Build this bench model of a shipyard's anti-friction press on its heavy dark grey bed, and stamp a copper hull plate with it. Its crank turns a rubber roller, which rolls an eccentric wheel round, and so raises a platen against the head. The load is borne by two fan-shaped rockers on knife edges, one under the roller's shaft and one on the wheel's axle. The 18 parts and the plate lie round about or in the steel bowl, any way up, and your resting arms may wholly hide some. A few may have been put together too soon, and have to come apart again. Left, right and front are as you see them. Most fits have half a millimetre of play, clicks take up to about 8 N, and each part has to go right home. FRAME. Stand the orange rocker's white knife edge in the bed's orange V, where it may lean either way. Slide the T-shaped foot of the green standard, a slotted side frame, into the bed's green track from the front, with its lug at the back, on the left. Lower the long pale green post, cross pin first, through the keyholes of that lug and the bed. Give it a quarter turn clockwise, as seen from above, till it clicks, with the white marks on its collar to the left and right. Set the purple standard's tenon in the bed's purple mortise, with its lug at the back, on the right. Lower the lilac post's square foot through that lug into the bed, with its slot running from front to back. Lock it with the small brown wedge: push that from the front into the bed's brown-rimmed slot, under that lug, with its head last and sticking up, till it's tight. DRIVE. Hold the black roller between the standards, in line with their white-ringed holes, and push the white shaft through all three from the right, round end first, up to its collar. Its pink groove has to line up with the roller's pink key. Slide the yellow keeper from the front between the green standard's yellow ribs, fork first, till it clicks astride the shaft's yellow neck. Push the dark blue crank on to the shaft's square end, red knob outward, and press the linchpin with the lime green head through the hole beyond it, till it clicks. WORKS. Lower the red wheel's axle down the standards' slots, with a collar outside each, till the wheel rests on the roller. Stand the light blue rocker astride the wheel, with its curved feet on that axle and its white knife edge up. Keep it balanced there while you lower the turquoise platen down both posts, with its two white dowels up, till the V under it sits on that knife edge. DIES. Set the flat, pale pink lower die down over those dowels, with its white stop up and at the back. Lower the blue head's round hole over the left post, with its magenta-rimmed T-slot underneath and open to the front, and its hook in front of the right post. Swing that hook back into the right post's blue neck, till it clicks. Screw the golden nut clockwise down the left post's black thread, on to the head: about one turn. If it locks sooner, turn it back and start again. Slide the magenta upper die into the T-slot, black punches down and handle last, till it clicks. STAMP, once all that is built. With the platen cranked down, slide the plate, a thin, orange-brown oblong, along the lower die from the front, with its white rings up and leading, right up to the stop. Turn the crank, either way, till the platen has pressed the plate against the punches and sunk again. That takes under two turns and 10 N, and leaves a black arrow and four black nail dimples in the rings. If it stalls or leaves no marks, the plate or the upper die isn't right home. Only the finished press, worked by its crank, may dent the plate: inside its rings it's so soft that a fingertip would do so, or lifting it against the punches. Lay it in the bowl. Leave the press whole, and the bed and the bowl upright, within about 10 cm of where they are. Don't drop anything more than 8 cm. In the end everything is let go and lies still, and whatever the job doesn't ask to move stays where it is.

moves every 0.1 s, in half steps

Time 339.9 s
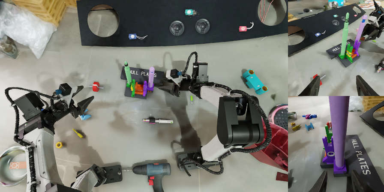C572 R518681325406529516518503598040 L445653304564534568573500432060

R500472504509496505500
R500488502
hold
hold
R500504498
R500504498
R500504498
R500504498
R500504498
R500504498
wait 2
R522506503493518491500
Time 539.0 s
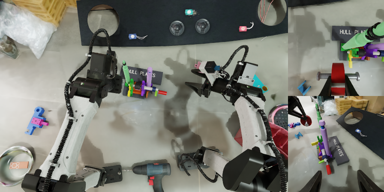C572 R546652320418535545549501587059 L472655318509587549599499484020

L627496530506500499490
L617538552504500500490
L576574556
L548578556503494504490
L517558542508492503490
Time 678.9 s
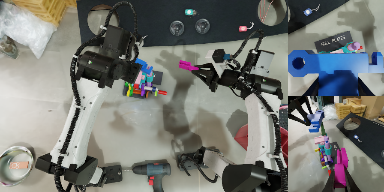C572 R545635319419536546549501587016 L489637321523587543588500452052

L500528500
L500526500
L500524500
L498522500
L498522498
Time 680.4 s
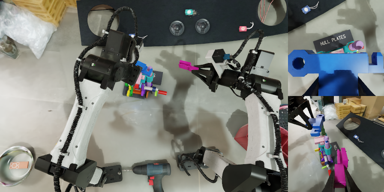C572 R545635319419536546549501587016 L489641321523587543588500452052

L498526498
L498526496
L498524496
L498520498
L498518498
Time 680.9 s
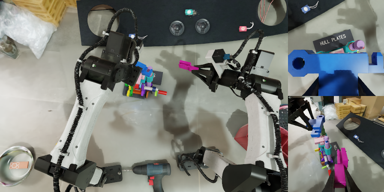C572 R545635319419536546549501587016 L489642321523587543588500452052

L498520498
L498520498
L498516498
L500510500
L500504500
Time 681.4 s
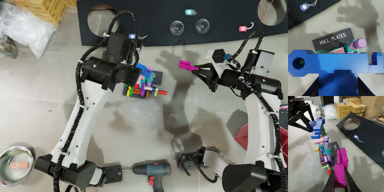C572 R545635319419536546549501587016 L489644321523588542588500452052

L500504500
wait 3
L502506500
L502512500498498500490
L502516500
L502518498496498500490
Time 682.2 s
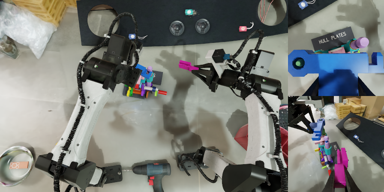C572 R545635319419536546549501587016 L488647320523589540588499452052

L502514500
L502512500
L502514500
L502514500
L502510500
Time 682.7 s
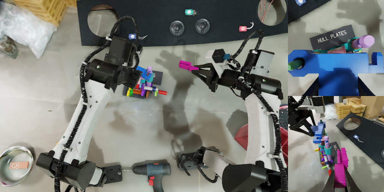C572 R545635319419536546549501587016 L488650320522589539588499452052

L502508500
L502508500
L502510500
L502512498
L500514496
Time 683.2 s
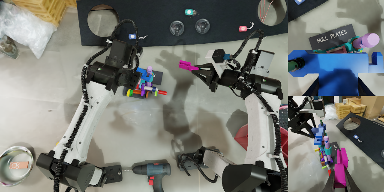C572 R545635319419536546549501587016 L489653320523589540588499452052

L501514494498498500490
L499518490494498501490
L499516490492498503490
L499516490492498503490
L499516490492498503490
L499516490492498503490
L499516490492498503490
L499516490492498503490
L497516490492498503490
L497516492492498503490
L495516491492498503490
L495516491492498503490
L495514491492498501490
L497514492492498501490
L497514494492498501490
L499512494494498501490
L498512496494498501490
L499512494494498501490
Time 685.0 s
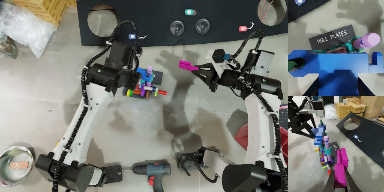C572 R545635319419536546549501587016 L489653320523588541588499452052

L498512496
L498512496
L498512496
L497512496
L497512496
L498510496
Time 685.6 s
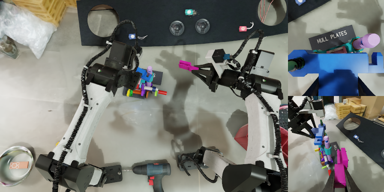C572 R545635319419536546549501587016 L489653320523588541588499453052

L498510496
L498510496
L497512496
L498510496
L500506502500496502490
L501500508502490500490
L501498510502484500490
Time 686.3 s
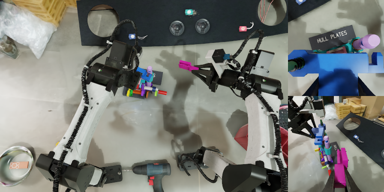C572 R545635319419536546549501587016 L489653321522589541589498455052

L501498510502478500490
L503500512502476500490
L503500512502474500490
L502498514504474500490
L502498516504474500490
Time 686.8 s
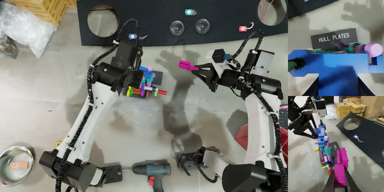C572 R545635319419536546549501587016 L490653322517589543594499466052

L500496520506474499490
L499494524506472499490
L499492526508474497490
L501490526510474497490
L500488530513476495490
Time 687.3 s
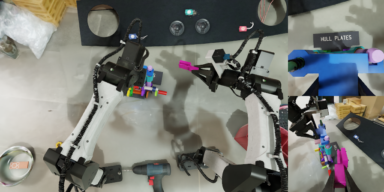C572 R545635319419536546549501587016 L491653322511589545597500477052

L502484536515478496490
L499484540515482496490
L495482542517484494490
L495482542517484494490
L495482542519486494490
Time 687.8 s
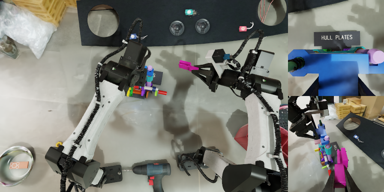C572 R545635319419536546549501587016 L491653322509589544598500480052

L495482542519486494490
L495482542519486494490
L495482542519486494490
L495482542519486494490
L495482542519486494490
L495482542519484494490
L495482542519486494490
L495482542519486494490
L495482542519486494490
L495482542519486494490
L495482542519486494490
L500500500500500500490
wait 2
L502498504
L501494512506496499490
L500488520510492497490
L499488522513486495490
L499486526515480496490
L500484532515474494490
L498482536517470494490
L497482540517472494490
L497480538517478494490
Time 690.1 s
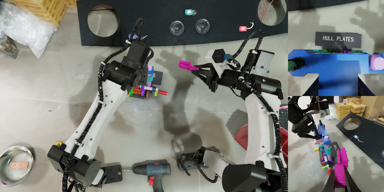C572 R545635319419536546549501587016 L492653323506589545599500488052

L498480534517484494490
L496480532517486496490
L496480532517486496490
L496480532517486496490
L496480532517486496490
L496480532517488496490
L496480532515488496490
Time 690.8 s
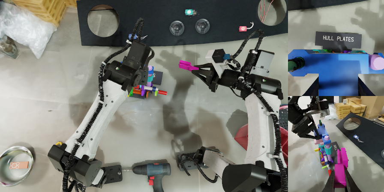C572 R545635319419536546549501587016 L492653323505589545599500489052

L496482532515488496490
L496482530515488496490
L496482530515490496490
L496482530515490496490
L496482530515490496490
L496482530515490496490
L498486520510494497490
L501492510506498499490
L501492506504498498490
L503492504504500498490
L503492504504500498521
L503492504504500498521
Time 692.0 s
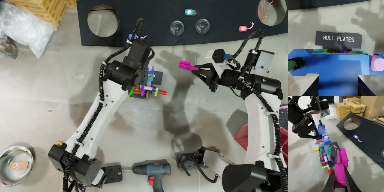C572 R545635319419536546549501587016 L492654324503589545600500492062

L503492504504500498519
L510482499504512498500
L514476498506516497500
L514476498506516497500
L508468485502514498500
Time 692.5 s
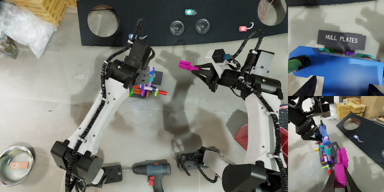C572 R545635319419536546549501587016 L491655324501589545600501495071

L503460472500512500500
L500442464500508500500
L497424455500506498500
L503418462504506497500
L506424468507506495500
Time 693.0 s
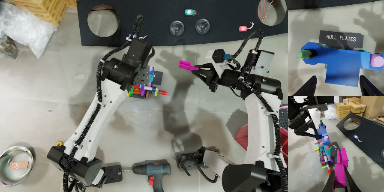C572 R545635319419536546549501587016 L490649322502589545600502493072

L503448474504506497500
L503470478502506496500
L502478480
L502480480
L502480482
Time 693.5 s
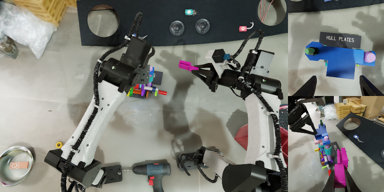C572 R545635319419536546549501587016 L491645321503588547600501493072

L502482482
L502486484
L501492488
L503498492
L502504496
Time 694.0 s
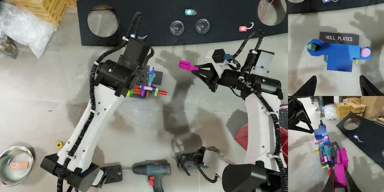C572 R545635319419536546549501587016 L491642319505588548600500490072

L502504500
hold
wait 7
L488500484496506502500
L478496467494514501500
L451508436492524501500
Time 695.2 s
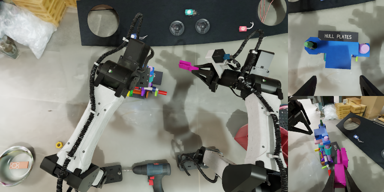C572 R545635319419536546549501587016 L490643316506589545599500486072

L425520408490530501500
L406532396490534499500
L407536400493536495500
L415550407495538491476
L418556413495538489476
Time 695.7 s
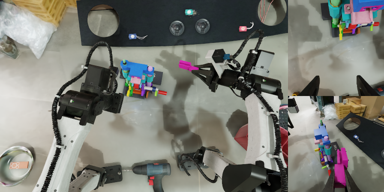C572 R545635319419536546549501587016 L469652294513593533596497472055

L421558422502532484486
L420556428508528481500
L420558430517518480500
L419556434523510481500
L424552442530498484500
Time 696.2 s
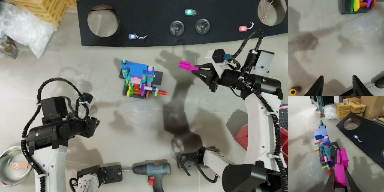C572 R545635319419536546549501587016 L447666275522592533595487472048

L425550451536492486500
L429546457539484493500
L426544461541480497500
L424542465543476507500
L416540466545472514500
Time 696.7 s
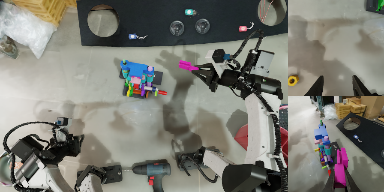C572 R545635319419536546549501587016 L429677262514583554599486496048

L406542460545470526500
L392542457544468534500
L385550448540470539500
L380556443533474540500
L399558453527482529500
